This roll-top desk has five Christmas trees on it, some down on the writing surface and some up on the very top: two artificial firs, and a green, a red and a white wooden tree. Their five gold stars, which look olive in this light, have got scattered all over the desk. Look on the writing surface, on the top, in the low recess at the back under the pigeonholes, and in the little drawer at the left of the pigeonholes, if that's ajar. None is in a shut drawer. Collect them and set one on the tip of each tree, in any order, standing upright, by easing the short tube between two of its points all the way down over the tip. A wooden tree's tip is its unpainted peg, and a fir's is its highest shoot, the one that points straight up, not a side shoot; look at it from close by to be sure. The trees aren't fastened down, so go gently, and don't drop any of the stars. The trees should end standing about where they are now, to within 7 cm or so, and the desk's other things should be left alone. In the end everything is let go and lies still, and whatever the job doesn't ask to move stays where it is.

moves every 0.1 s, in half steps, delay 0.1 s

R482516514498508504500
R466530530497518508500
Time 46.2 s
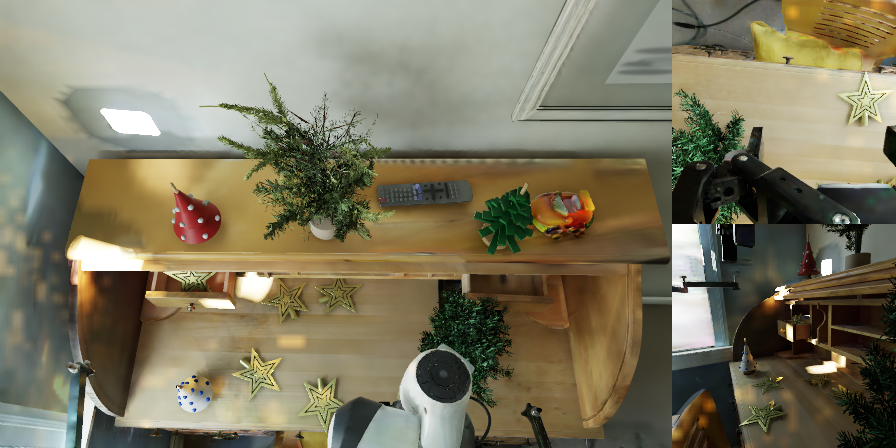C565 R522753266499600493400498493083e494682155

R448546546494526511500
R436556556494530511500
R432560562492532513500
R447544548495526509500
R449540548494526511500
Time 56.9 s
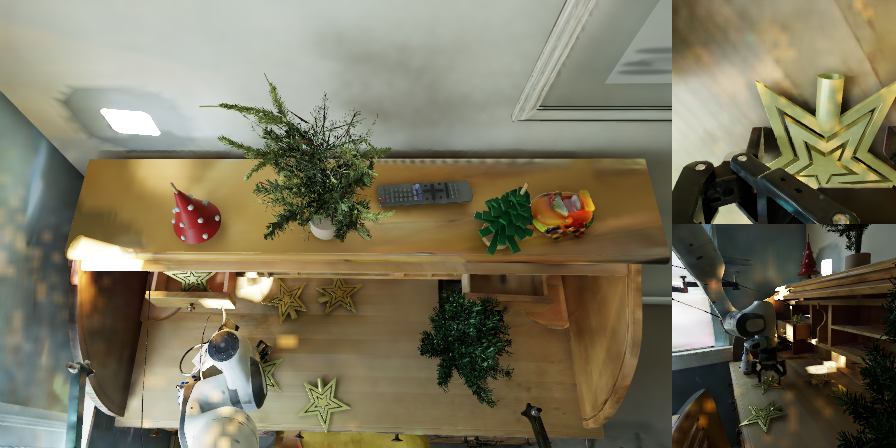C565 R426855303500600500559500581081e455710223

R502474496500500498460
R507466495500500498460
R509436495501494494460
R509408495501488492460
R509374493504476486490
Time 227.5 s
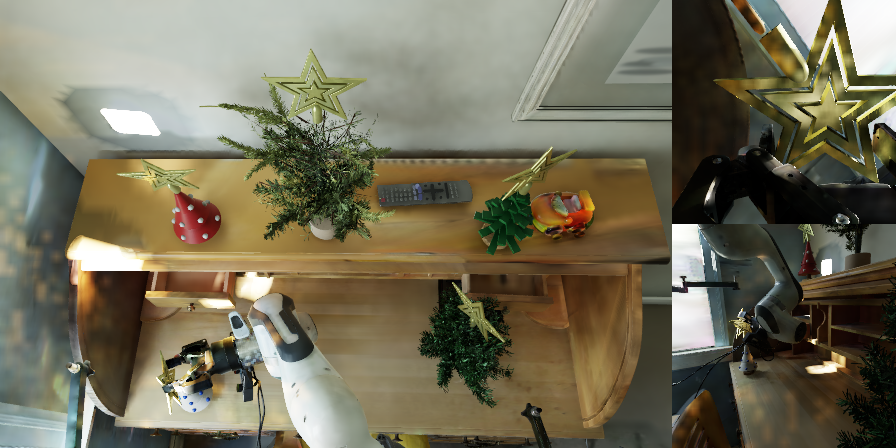C565 R386787290406496467529440425070e494709236

R498514502
R498514502
R498512502
R498512502
R498512502
R498512504
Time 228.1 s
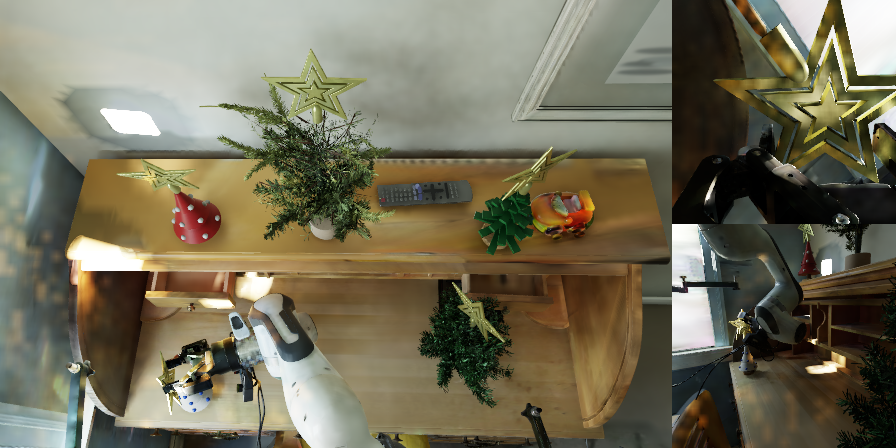C565 R386787289406496467529442424070e494709236

R498512504
R498512502
R498512502
R498512502
R498512502
R498502502
R498494502
R496490501
R494486501
R494486501
R494486501
R494486501
R494486501
R496486501
R498486502
R500488502
R502490502
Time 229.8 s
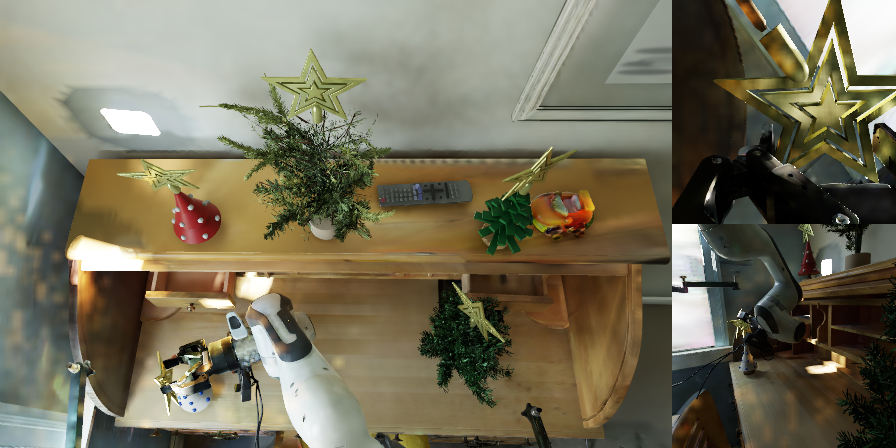C565 R385786289406496467530442424070e494709236

R502494502
hold
hold
R502502496
R502502496
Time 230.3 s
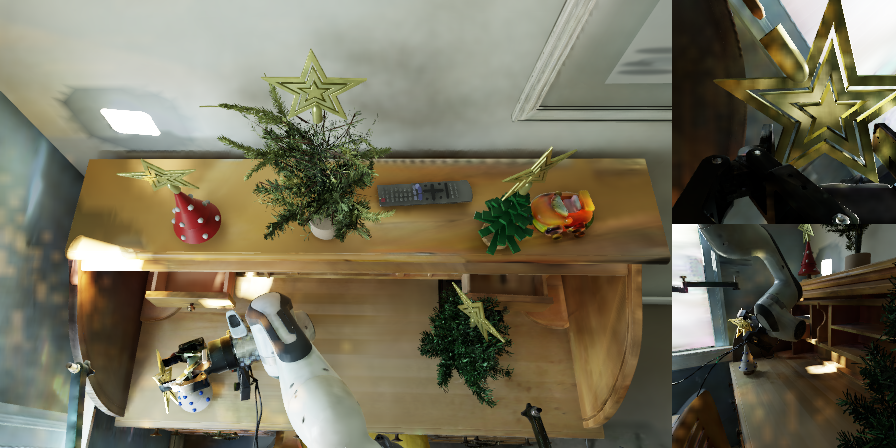C565 R385785290406496467529442424070e494708235

R502502496
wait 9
R500502502
hold
R498506504
R498508504
R498512504
R498514502
R498516502
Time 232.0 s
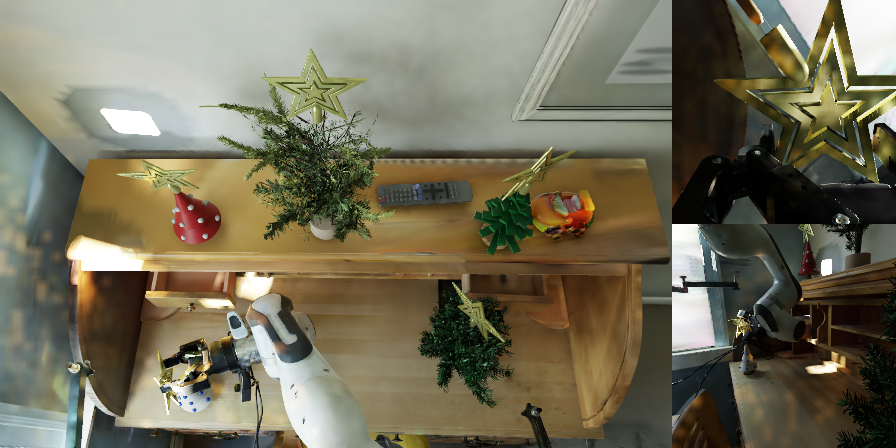C565 R385786290405496468528441424070e494708235

R498520502
R498520504
R498520504
R498518504
R498516504
